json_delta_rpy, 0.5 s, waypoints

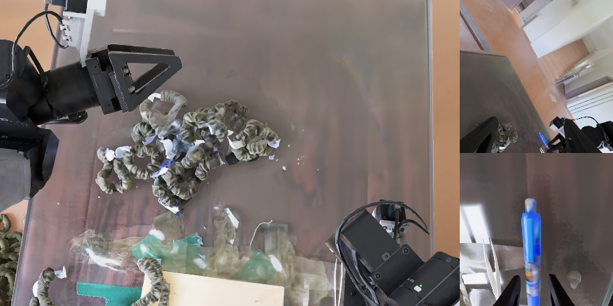R 189 -145 18, 8 4 -100, -8 -100 -4, 31. L 451 115 174, 34 -94 -4, -52 -22 82, 73. Camera 142 10 840, 28 4 -96, 2 -100 -4

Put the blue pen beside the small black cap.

{"right": {"position": {"x": -6.8, "y": -2.8, "z": 86.8}, "rotation": {"roll": 0.3, "pitch": -0.3, "yaw": 0.1}, "grip": 0.76}, "left": {"position": {"x": 0.0, "y": -0.1, "z": 0.1}, "grip": 0.80}}
